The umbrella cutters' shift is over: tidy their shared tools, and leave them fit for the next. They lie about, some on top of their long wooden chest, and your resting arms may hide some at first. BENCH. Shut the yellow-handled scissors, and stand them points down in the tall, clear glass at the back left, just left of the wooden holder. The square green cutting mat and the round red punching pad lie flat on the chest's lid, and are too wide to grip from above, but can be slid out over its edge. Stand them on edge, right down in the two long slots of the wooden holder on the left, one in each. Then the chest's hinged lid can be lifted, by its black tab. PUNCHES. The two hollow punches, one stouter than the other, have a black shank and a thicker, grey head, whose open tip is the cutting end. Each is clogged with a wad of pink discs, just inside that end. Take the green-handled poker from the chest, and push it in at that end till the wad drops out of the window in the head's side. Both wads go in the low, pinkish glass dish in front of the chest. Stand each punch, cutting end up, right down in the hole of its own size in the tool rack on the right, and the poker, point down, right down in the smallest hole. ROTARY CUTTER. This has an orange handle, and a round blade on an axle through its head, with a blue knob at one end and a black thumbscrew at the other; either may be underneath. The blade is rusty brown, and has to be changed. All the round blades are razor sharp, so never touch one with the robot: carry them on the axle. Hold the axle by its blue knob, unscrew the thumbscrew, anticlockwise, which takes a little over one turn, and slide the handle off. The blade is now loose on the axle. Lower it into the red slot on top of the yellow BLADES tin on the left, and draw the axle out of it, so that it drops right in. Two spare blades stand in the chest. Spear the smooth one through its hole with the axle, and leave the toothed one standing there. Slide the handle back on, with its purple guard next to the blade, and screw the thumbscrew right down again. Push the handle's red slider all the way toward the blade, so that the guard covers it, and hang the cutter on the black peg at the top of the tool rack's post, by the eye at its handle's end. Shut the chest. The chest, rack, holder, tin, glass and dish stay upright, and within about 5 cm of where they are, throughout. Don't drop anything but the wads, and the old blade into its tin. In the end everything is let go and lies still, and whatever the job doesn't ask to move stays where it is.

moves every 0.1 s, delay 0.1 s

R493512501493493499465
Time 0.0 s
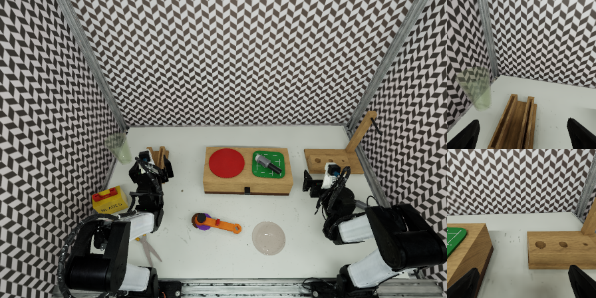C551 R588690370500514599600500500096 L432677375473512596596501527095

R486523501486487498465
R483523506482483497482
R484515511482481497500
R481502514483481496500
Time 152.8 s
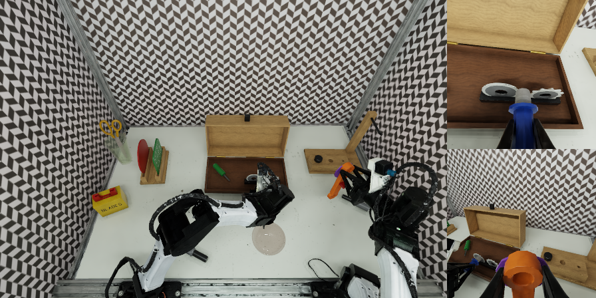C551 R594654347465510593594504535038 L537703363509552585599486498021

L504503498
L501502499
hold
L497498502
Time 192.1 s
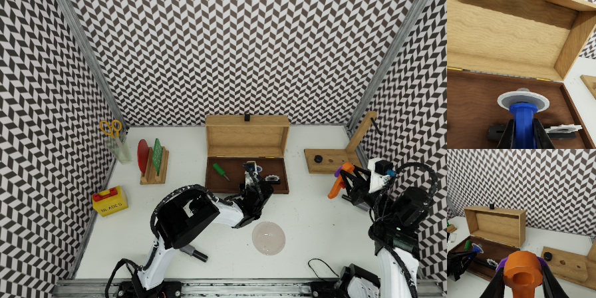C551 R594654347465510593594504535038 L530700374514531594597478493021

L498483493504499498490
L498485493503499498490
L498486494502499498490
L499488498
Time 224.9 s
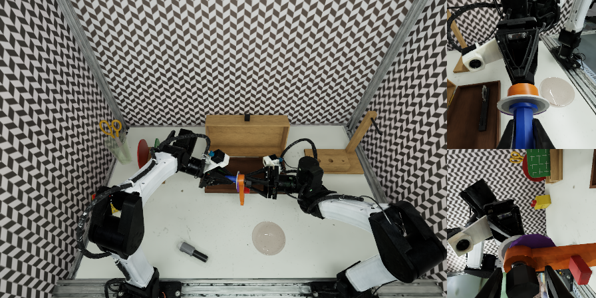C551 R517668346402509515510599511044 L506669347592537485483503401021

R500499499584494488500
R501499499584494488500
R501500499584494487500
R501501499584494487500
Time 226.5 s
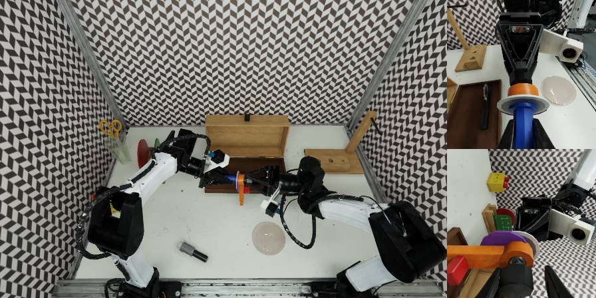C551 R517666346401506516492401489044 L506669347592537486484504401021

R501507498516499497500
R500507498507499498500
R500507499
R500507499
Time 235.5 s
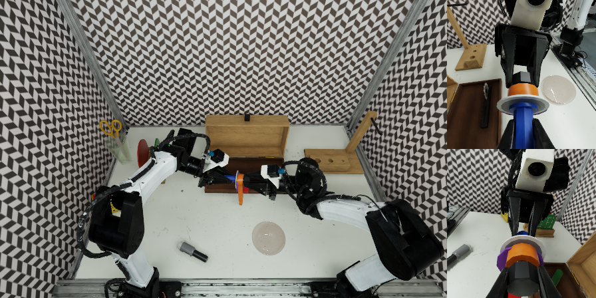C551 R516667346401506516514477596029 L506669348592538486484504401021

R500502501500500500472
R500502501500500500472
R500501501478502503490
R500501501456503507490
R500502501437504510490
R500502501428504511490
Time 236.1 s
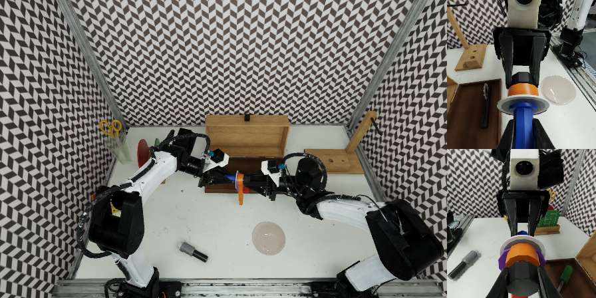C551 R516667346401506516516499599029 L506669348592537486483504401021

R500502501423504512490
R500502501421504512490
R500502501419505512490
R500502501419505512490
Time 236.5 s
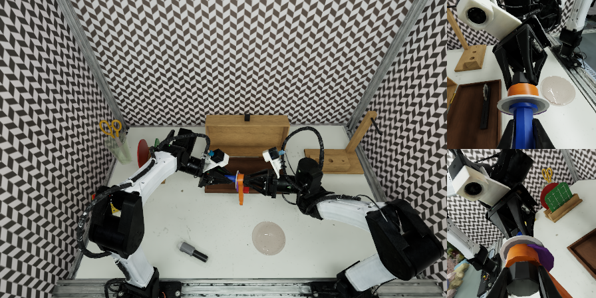C551 R516667346401506516515573567029 L506669348592537486483503401021

R500503501418505512490
R501502501418505513490
R501502501418505513490
R501502501418505513490
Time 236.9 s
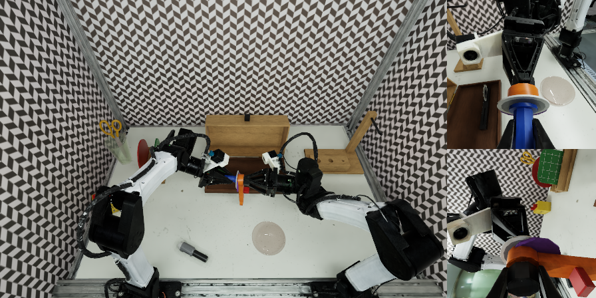C551 R516667346401506516507600505029 L506669348592537485483503402021

R501502501441503509490
R501502501464502505490
R501502501482501502490
R501502502491501501490
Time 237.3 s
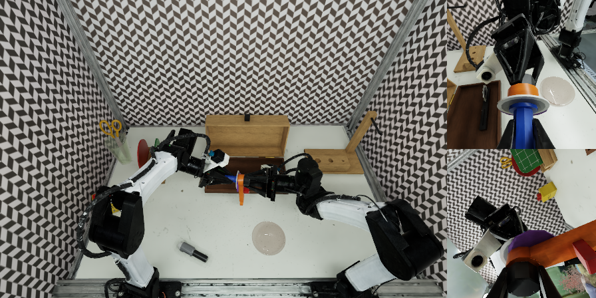C551 R516667346401506516498588452029 L506669347592536485483503402021

R501502502495501500490
R501502502
R501502502
R501502502
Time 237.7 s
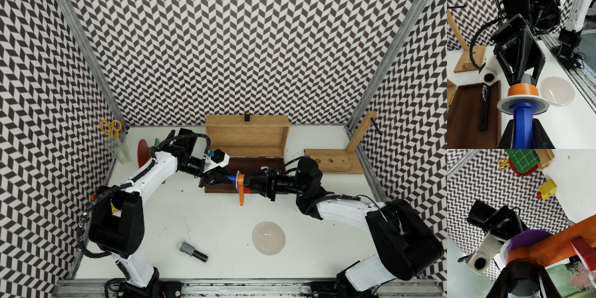C551 R516667346401506516497585447029 L506669347592536485483503402021

R501502502
R501502501
hold
hold
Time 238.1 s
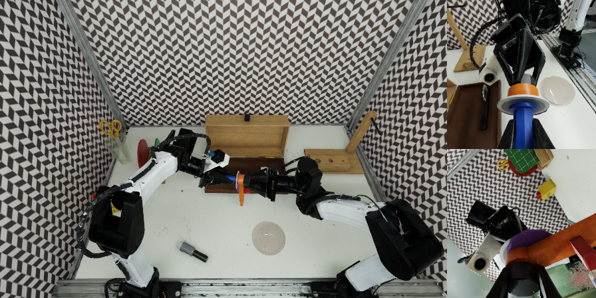C551 R516668346401506516497584446029 L506669347592537485483503402021

hold
R500500500501500500516
R500500500501500500516
R500500500501500500514
hold
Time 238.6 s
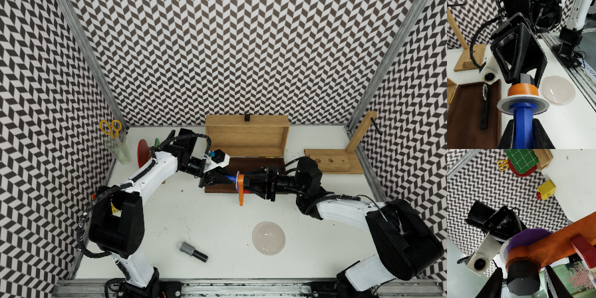C551 R516668346401507516497584446044 L506669348591538486483504402021

hold
hold
R500500501523499496500
R500500501545498493500
R500500501563497490500
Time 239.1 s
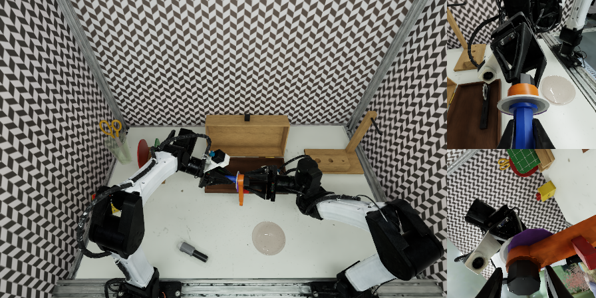C551 R516668346401507516499589455044 L506669348591538486483504402021

R500500500572496489500
R500500500576496488500
R500500501579496487500
R500500500580496487500
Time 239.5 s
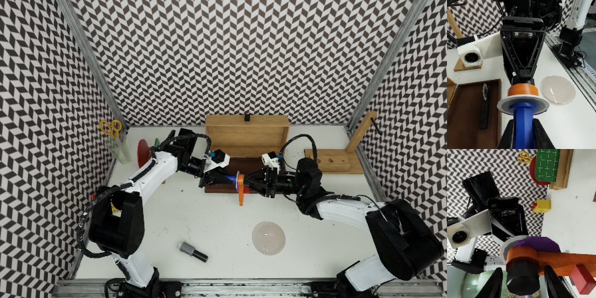C551 R516668346401507516510598519044 L506669348591538486483504402021

R500500501581496487500
R500500500581496487500
R500500500581496487500
R500500500581496487500
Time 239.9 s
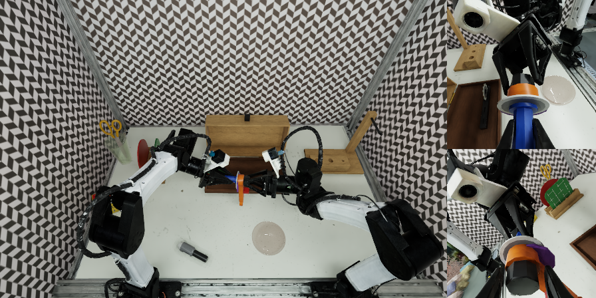C551 R516668346401507516517547587044 L506669348591538486483504402021

R501500501581496487500
R501500501559497491500
R500500500536498494500
R500500500518499497500
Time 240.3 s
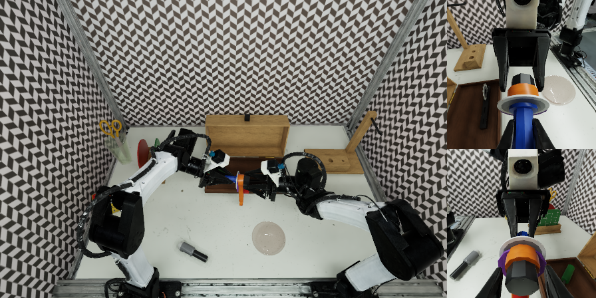C551 R516667346401506516515485598044 L506669348591538486483504402021

R500501500508500499500
R500501500503500499500
hold
hold
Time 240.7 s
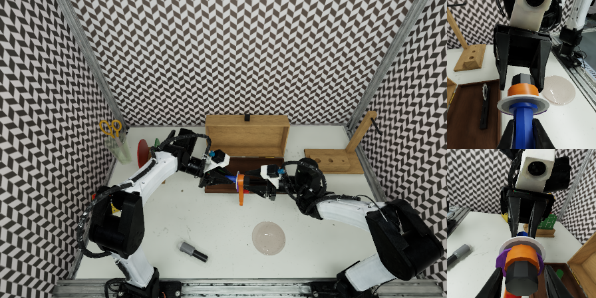C551 R516667346401506516514477596044 L506669347592538485483504402021

R500501500499500500460
R500501500498500500460
R500501500498500500472
R500501500499500500472
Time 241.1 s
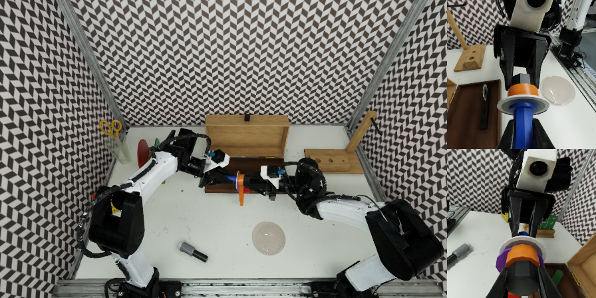C551 R516667346401506515514476596030 L506669347592537485483504402021

R500501500499500500472
R500501500477501504490
R500501500454502507490
R500501500436503510490
R500501500427504512490
R500501501420505513490
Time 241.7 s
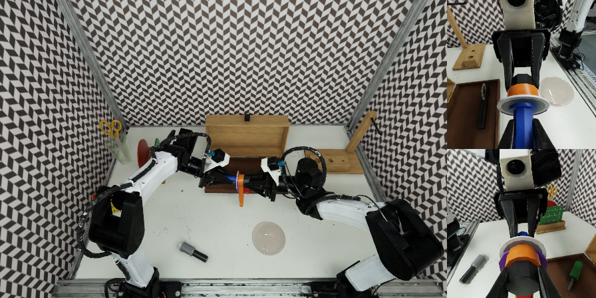C551 R516667346401506515516518597030 L506669347592537485484497401021

R501501502414505514490 L501501502506501499490
R501501502412505514490 L501500503508502499490
R501501502411505514490 L501500502506501499490
R501502502408505514490 L501501503507501499490
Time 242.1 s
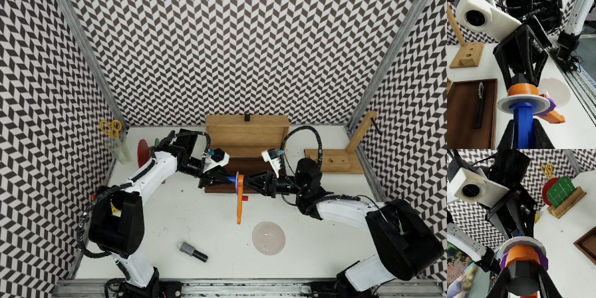C551 R516667346401506515514572568030 L506669347592537484484497401021

R501502502404506515490 L501501503507501499480
R501502502401506515490 L501501503507501499479
R501502501400505516490 L500500501503500500480
R501502499422503513490
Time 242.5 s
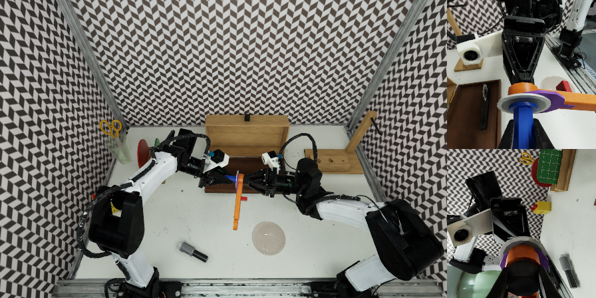C551 R516667346402506516507600505029 L506669348592537485483503401020

R501502500440502509490
R501502500459502506490
R501502500475501504490
R501501499484500502490
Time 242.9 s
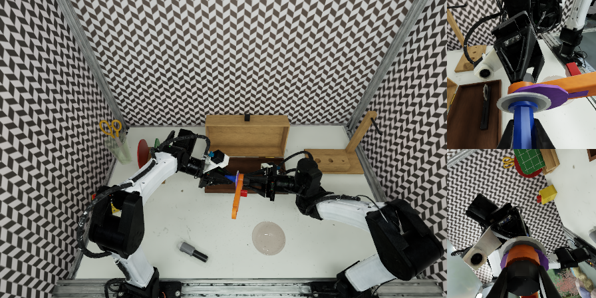C551 R516667346402506517498590457029 L506670348592537486483505402020

R501501499490499501490 L500499498497499501490
R501501499493499501490 L500499498497499501490
R501501499495499501490 L499499498497499501490
R501501499497499500490 L499499499497499501490
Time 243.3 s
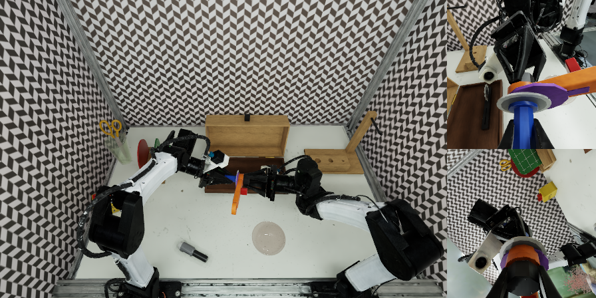C551 R516667346402506517496586448029 L506670348592537486483505402019

R501501499 L499499499497499501490
R500501499 L499499498
R500501499 L499499498
L499499498
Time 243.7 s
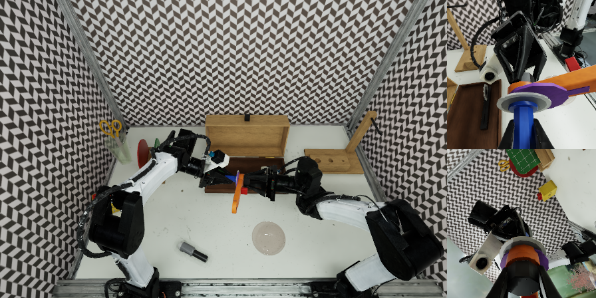C551 R516667346402506517496584447029 L506670348592537486483504402019

R500501499501499500524 L500499499
R500501499501499500524 L500499499
R500501500501499500521
R499499501503501500500
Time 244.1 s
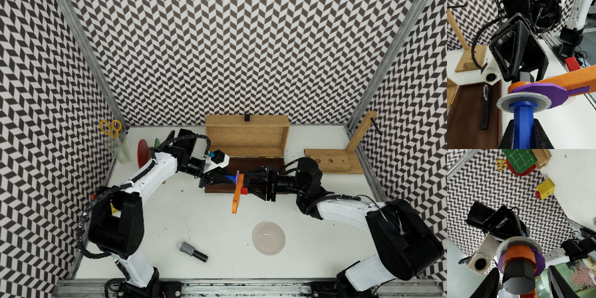C551 R516668346401507514498583444052 L506669347592537486483505402019

R499498502504501500500
R499498503504502500500
R499498502504501500500
R499498501
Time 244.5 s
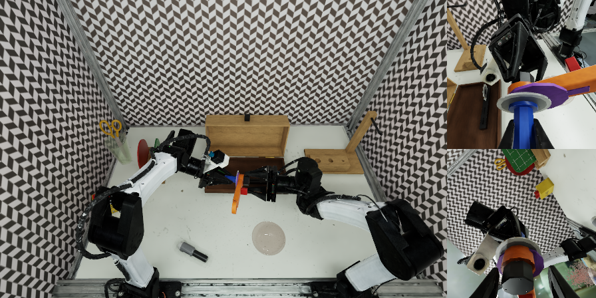C551 R516668345401507514498584445052 L506669347592537486483504402019

R502498499502500500500
R506499498
R513499496502499500500
R520499494503498500500
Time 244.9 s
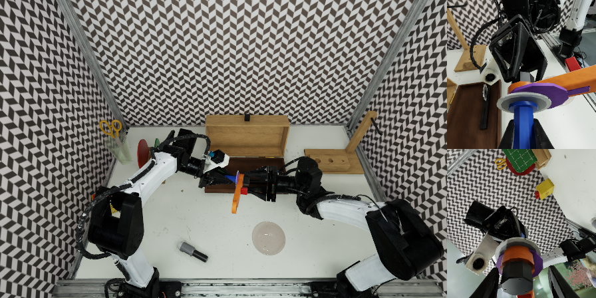C551 R517668346401507514498584446052 L506669347592537486483504402019

R526496493508498499500
R528492491513498499500
R525492490521498498500
R521494490527498497500
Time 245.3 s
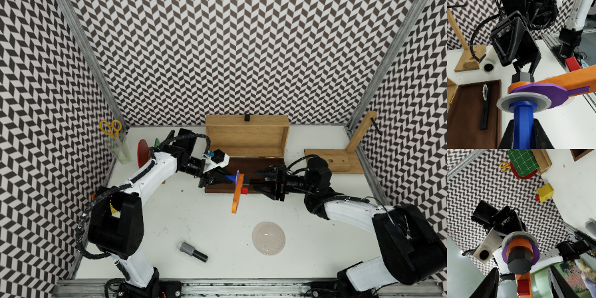C551 R526667346402507517498589455052 L506669347592537486483504401019

R513498491534497495500
R509498492539496495500
R506498492543496494500
R506498493545496494500
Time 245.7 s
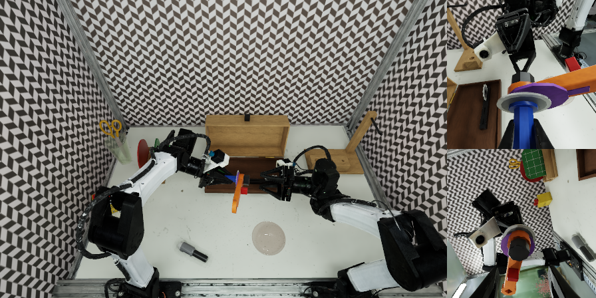C551 R529668346402506517504599486052 L506669347592537486483503401019

R505497494547497494500
R505496494548497494500
R505497494548497494500
R505497494548497494500
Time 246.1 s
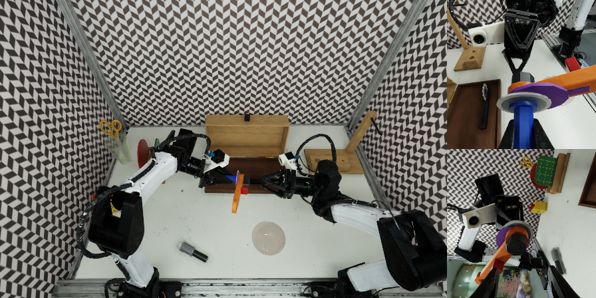C551 R530668345402505517509597523052 L506669347592537486483503401019

R505498494548497494500
R505498494547498493500
R505499495547498493500
R506499495547498493500
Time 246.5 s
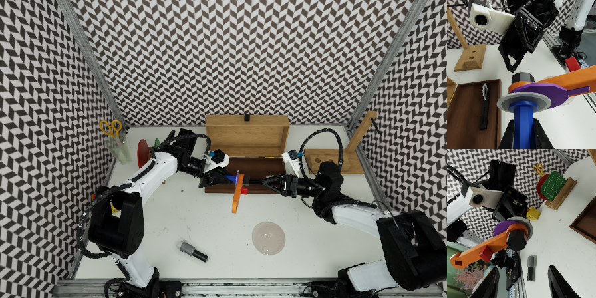C551 R531668345402504517514577563052 L506669347592537486483503401019

R506499494547498493500
R505499494547498493500 L500499501501500499490
R505499494547498493500 L501499506505499499490
R505498494547498493500 L503499511509499499490
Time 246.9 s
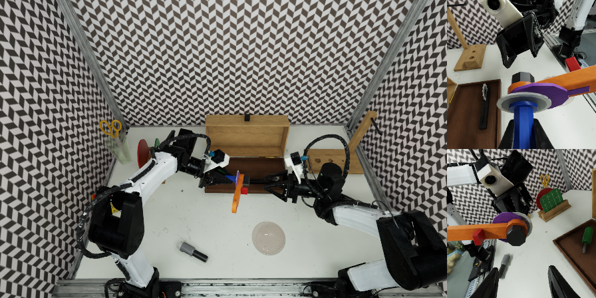C551 R532669344402503518517541589052 L506669348592537486483503401019

R505499494546498493500 L508499519517498499490
R505500494546498493500 L511499525523498499490
R505500494546498493500 L516501529528498499490
R505501494545498493500 L521504528530499500490
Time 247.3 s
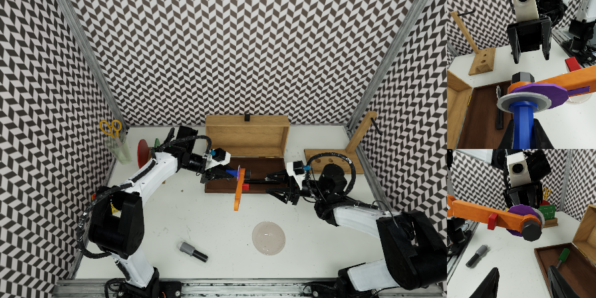C551 R534668344402502518517491598052 L508668354593538495485523404019

R505502494545498493500 L522508523527499500490
R505503494544499493500 L520512520523499501490
R505503494544499493500 L514512514517499501490
R504504494543499493500 L509510511513499501490
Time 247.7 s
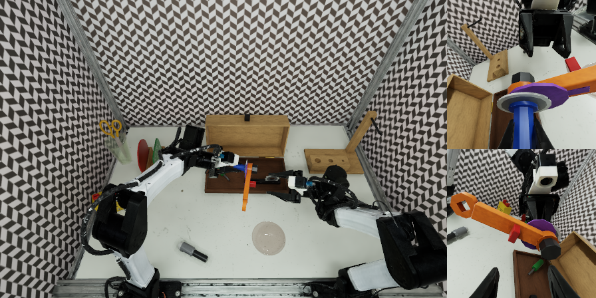C551 R535668343402501518515453587052 L514669359592538502485541410019

R504504495542499493500 L504507506509499500490
R505505495540499493500 L502506504506499500490
R505506495538500493500 L501506501504500500490
R504506495536500493500 L501506500
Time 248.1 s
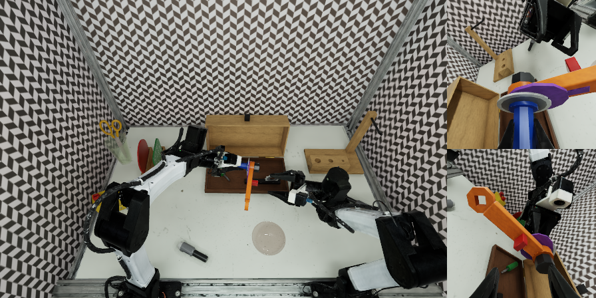C551 R536668343402500517511420559052 L516670362593538505485547413019

R504506495533500494500 L501507500
R504505496531499494500 L501507500
R504505496527500495500 L501506499
R503506496524500495500 L501504499
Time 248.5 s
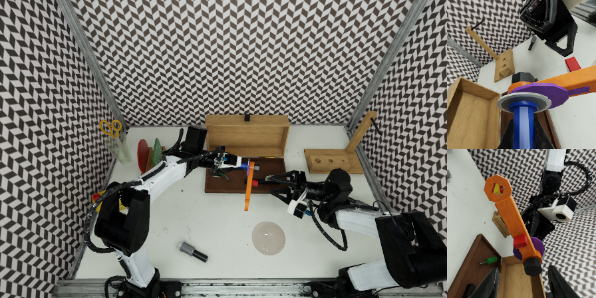C551 R537668342402499518505403524052 L516671362592538505485549414019

R503507496520500496500
R503507498517501496500
R500506498512501497500
R496506498508500498500
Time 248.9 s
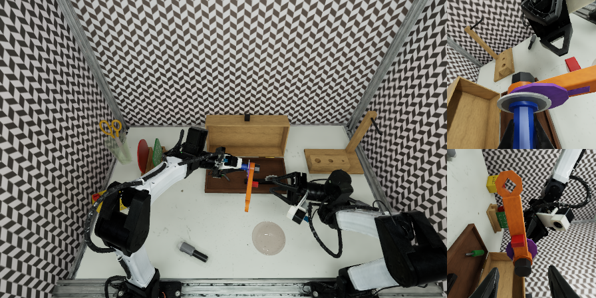C551 R537669342402499518502400503052 L516672362592538506485550414019

R493505498503500499500
R491505498
R491504498498499500500
R492504499
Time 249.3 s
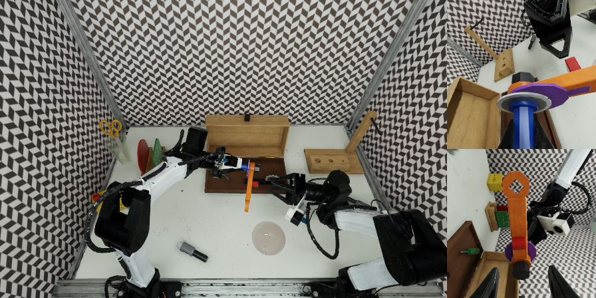C551 R535669341401499517501400498052 L516672362592538506485550414019

R495504500
R496502500
R498501500
R498501500
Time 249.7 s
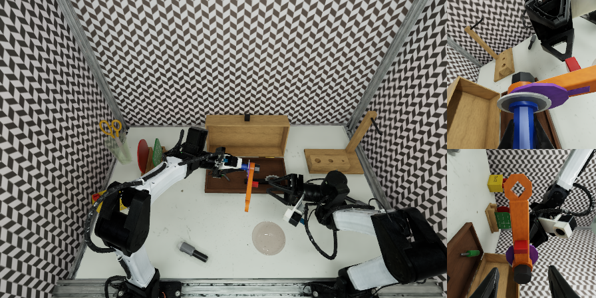C551 R535670341401499517501400498052 L516672362592538506485550414019

R498501500
R498501500
hold
hold
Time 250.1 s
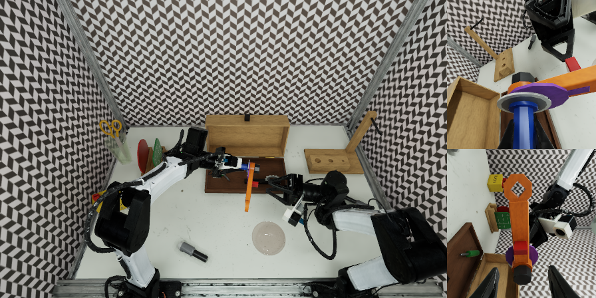C551 R534670341401499517501400498052 L516672362592538506485550414019

hold
hold
hold
hold
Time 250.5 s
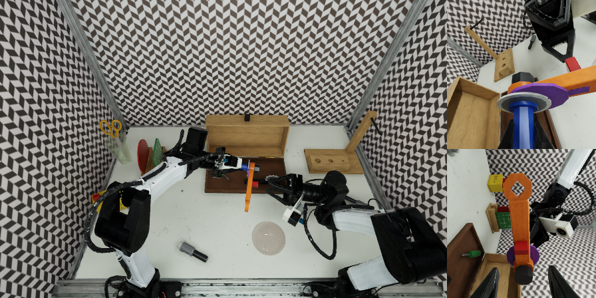C551 R534670342401499517501400500052 L516672362592538506485550414019

hold
hold
R497499502502501500500
R494498505503502500500
R488499507503502500500
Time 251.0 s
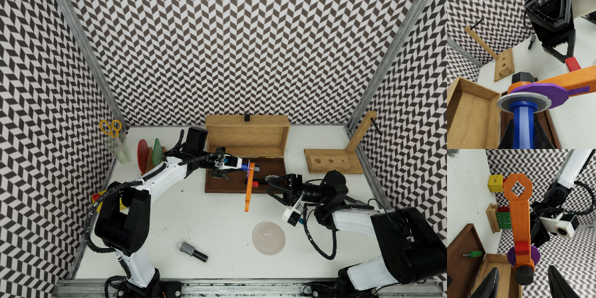C551 R534670341401499517501400501052 L516672362592538506485550414019

R483500509503501500500
R482500510504501500500
R483499509504501500500
R487497508505501501500
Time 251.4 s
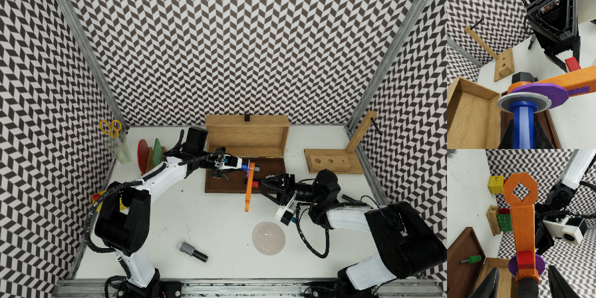C551 R528672343401500516500400502052 L516672362592538506485549414019

R488495506505501501500
R491495505505500501500
R492494504505500501500
R496495504504500501500
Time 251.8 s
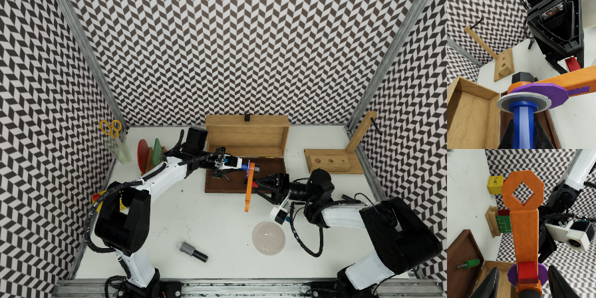C551 R524671343401500516500400501052 L516672362592538506485549414019

R498496503504501500500
R499496503504501500500
R499496503504500500500
R500495502504500501500
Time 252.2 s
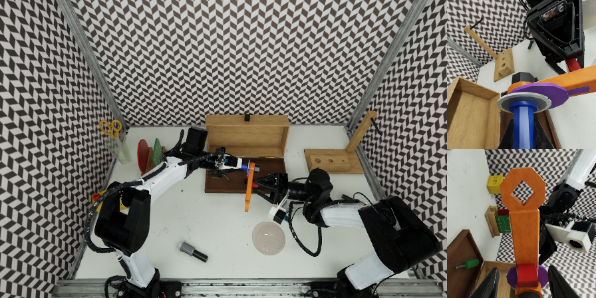C551 R524672343401500516500400501052 L516672362592538506485549414019

R500495502504500501500
R500497502503500500500
R500497502
R500498501
